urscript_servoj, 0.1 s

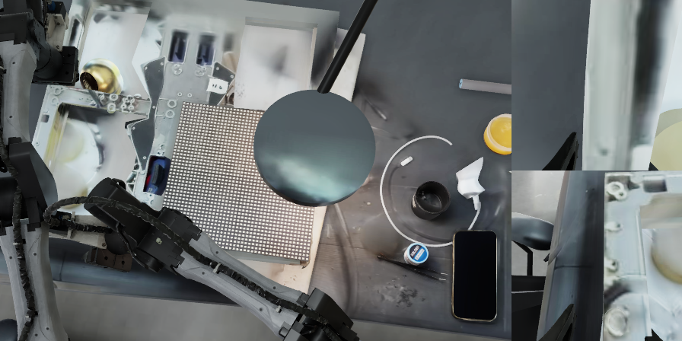R joints 65 169 164 -44 -19 -19, 239 327 35, -3 68 -73, 100 3 -2, 50. L joints 16 155 146 -68 4 12, 548 450 27, 24 -1 -97, 5 -100 3, 42. Camera 41 20 1076, 33 4 -94, 13 -99 0
servoj([1.1363, 2.9582, 2.8539, -0.7747, -0.3267, -0.3384]) # right
rq_move(119) # right
servoj([0.2716, 2.7082, 2.5532, -1.1873, 0.0750, 0.2085]) # left
rq_move(141) # left

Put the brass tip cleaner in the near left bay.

servoj([1.1131, 2.6815, 2.3993, -0.5745, -0.2898, -0.3288]) # right
rq_move(118) # right
servoj([0.2515, 2.6831, 2.5363, -1.1030, 0.0790, 0.2302]) # left
rq_move(139) # left
